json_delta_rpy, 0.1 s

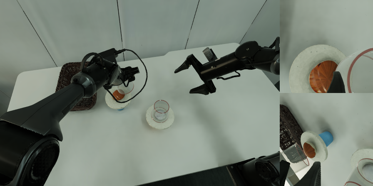R 345 -165 219, 32 57 -76, -58 -51 -63, 99. L 414 79 210, 51 -21 -83, 0 -97 25, 66. Camera 1 96 711, 55 -13 -83, -22 -98 0

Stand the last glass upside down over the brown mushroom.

{"right": {"position": {"x": -0.7, "y": -0.9, "z": 0.0}, "rotation": {"roll": -0.6, "pitch": -0.3, "yaw": 0.2}}, "left": {"position": {"x": -0.6, "y": 2.8, "z": -0.9}, "rotation": {"roll": 1.4, "pitch": -0.4, "yaw": -0.6}, "grip": 0.50}}
